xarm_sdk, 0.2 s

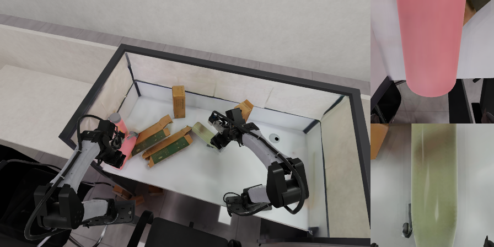R 303 -206 104, 35 33 -88, 66 -75 -1, 82. L 216 294 111, 3 8 -100, -42 -90 -8, 82. Camera -118 -24 982, 50 -3 -86, -7 -100 -1
right.set_servo_cartesian([302.6, -206.5, 104.3, -179.2, -28.7, 41.0])
right.set_gripper_position(760)
left.set_servo_cartesian([216.3, 294.4, 110.7, -175.3, 0.2, -24.9])
left.set_gripper_position(761)

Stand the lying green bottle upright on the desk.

right.set_servo_cartesian([305.7, -204.5, 95.3, -179.1, -28.6, 41.2])
right.set_gripper_position(755)
left.set_servo_cartesian([216.1, 294.4, 110.8, -175.3, 0.2, -24.9])
left.set_gripper_position(756)
